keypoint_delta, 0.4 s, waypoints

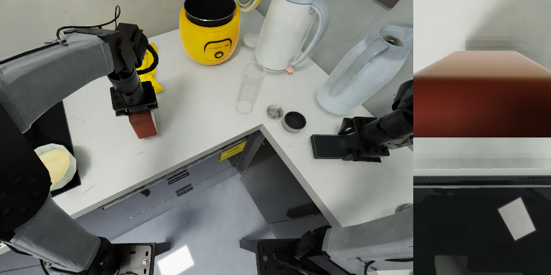R 403 497 229, -5 99 12, -3 12 -99, 73. L -190 458 325, -11 98 17, 96 6 29, 60. Camera 549, 1 89 46, 100 -1 0

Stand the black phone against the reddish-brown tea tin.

R444480492493477528503503561 L491480492509494499529502535
